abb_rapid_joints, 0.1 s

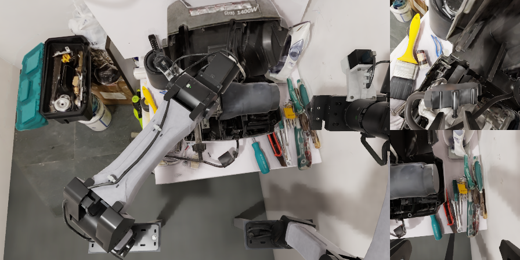R joints -14 77 100 -84 -7 -11, 280 -275 308, 48 1 -88, -1 -100 -2, 92. L joints -38 103 100 -65 -23 -77, 369 30 198, 50 12 -86, 61 -75 25, 21. Camera 79 28 817, 30 -1 -96, -2 -100 1
T_ROB_R: MoveAbsJ [-13.8,76.9,99.6,-83.9,-6.7,-11.4], vmax, fine, tool0;
T_ROB_R: g_MoveTo 92.0;
T_ROB_L: MoveAbsJ [-38.2,103.5,99.7,-65.2,-23.3,-76.6], vmax, fine, tool0;
T_ROB_L: g_MoveTo 20.6;

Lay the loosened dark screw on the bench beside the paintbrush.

T_ROB_L: g_MoveTo 15.1;
